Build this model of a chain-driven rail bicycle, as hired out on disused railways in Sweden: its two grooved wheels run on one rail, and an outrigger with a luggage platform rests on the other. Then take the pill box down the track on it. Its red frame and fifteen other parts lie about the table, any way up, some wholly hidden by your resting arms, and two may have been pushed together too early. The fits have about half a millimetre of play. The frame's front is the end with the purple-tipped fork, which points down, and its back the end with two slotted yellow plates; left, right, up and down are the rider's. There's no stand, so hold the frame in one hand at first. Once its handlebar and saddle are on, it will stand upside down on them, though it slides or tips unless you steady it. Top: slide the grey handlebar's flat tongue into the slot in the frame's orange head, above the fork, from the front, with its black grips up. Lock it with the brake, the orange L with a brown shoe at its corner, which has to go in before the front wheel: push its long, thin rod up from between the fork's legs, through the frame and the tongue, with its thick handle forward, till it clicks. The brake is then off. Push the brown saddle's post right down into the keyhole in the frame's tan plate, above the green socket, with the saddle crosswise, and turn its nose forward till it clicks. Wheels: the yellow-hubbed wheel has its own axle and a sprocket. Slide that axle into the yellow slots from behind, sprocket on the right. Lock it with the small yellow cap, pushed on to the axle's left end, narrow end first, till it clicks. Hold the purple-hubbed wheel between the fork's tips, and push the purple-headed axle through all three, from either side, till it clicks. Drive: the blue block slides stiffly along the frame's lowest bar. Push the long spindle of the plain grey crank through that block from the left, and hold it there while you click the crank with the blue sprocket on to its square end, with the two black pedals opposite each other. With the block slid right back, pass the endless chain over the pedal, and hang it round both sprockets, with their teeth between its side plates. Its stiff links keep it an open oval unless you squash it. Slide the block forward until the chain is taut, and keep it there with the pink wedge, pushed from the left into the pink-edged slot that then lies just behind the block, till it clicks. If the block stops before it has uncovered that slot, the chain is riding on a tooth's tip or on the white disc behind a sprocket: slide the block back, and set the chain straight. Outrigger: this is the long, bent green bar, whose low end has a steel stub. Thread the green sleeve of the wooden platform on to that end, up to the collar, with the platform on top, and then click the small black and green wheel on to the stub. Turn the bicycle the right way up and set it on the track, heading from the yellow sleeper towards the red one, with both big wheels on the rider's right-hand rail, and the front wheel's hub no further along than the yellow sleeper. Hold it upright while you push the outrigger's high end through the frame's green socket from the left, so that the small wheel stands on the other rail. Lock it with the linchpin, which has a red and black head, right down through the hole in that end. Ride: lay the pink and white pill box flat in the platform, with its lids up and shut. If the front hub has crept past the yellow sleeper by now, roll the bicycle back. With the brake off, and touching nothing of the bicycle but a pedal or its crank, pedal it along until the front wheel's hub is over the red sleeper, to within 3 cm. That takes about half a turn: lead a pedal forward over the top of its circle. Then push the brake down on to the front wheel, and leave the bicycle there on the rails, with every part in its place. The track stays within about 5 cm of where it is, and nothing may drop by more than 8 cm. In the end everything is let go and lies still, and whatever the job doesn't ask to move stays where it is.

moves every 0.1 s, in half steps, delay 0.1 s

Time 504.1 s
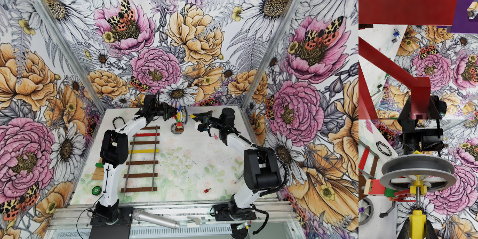C550 R526657385411509545511409540018 L507668404595522523511409539016

hold
R499500502
R496500501
R492498500
R487496499
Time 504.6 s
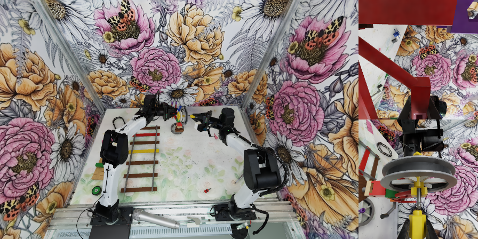C550 R525657385411509544511409540018 L507668404595522523511409539016

R490496501
R489494499
R491494496
R491494496
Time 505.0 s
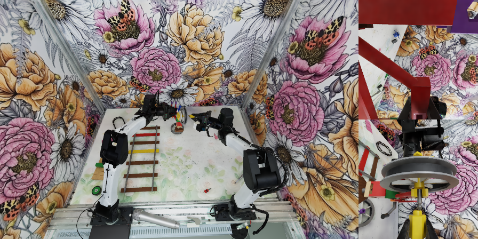C550 R524657385411510546511409541018 L507668404595522524511409539016

R493494496
R493494496
R493494496
R493494496
R495494495
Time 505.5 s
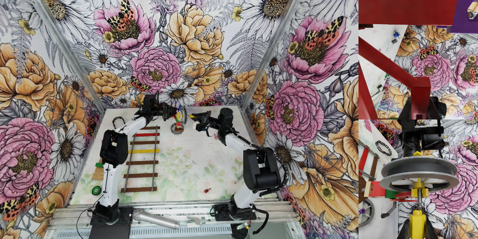C550 R524657386412510546511410541018 L507668405595522524511409539016

R494494493
R494494493
R494494493
R497494495
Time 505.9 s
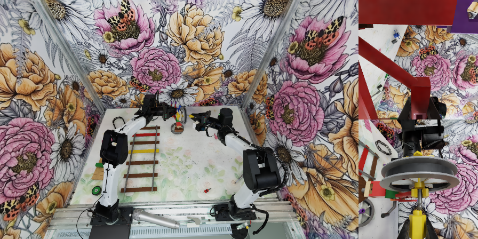C550 R524657386412510546511409541018 L507668405595522524511409539016

R497494495
R497494495
R497494495
R497494495
R497494495
R497494495
R497494495
R497494495
R498494494
R499494496
R499496496
R497496497
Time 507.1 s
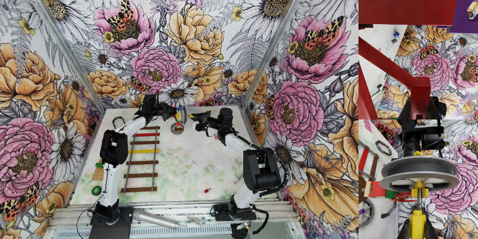C550 R524657385412510546511410541018 L507667404595521523511409539016

R499496496
R499496496
R504498499
R510500499
R519502501
R525502502
R530504503
R528504505
R527506508 L495502503
